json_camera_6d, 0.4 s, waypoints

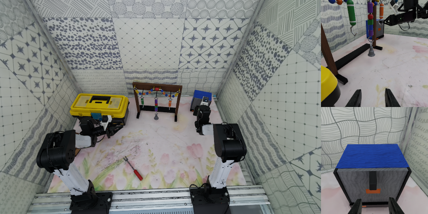R 291 -7 966, 26 -54 80, 96 21 -17, 34. L -252 112 861, 90 -26 35, 43 70 -58, 31. Camera 876, 2 -64 -77
{"right": {"position": [0.291, -0.007, 0.966], "rotation": [0.077, -0.811, -0.580, 0.963, 0.212, -0.169], "gripper": 0.034}, "left": {"position": [-0.252, 0.112, 0.861], "rotation": [0.096, -0.671, -0.736, 0.427, 0.695, -0.578], "gripper": 0.031}}

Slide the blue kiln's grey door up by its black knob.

{"right": {"position": [0.290, -0.011, 0.962], "rotation": [0.079, -0.808, -0.584, 0.966, 0.207, -0.157], "gripper": 0.034}, "left": {"position": [-0.252, 0.111, 0.861], "rotation": [0.096, -0.670, -0.736, 0.427, 0.695, -0.578], "gripper": 0.032}}
